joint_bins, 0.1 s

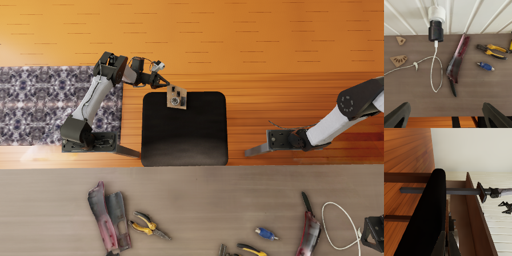R joints 165 196 112 32 86 -38, -346 -129 -266, 24 97 -5, 0 5 100, 4. L joints 12 76 99 -84 7 12, 276 442 305, 48 -1 -88, -2 -100 0, 92. Camera 111 -2 841, -19 0 -98, 1 100 0

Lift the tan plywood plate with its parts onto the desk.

127 115 111 129 128 129 0 128 128 128 128 128 128 255
